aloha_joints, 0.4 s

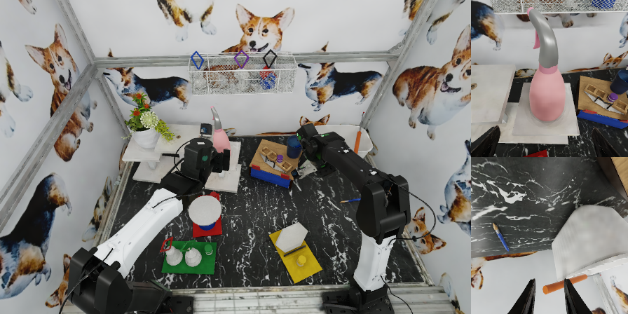R joints 15 112 98 -63 34 -91, 430 -282 156, 33 -49 -81, 94 27 22, 30. L joints -29 78 69 -15 -17 -8, 401 136 303, 91 -16 -39, -18 -98 0, 91. Camera -129 67 884, 65 -1 -76, -3 -100 -1
[-0.502, 1.365, 1.199, -0.254, -0.300, -0.138, 0.99, 0.265, 1.953, 1.709, -1.094, 0.589, -1.580, 0.32]

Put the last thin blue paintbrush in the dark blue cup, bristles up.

[-0.502, 1.365, 1.199, -0.254, -0.300, -0.138, 0.99, 0.171, 1.906, 1.554, -1.037, 0.497, -1.638, 0.32]
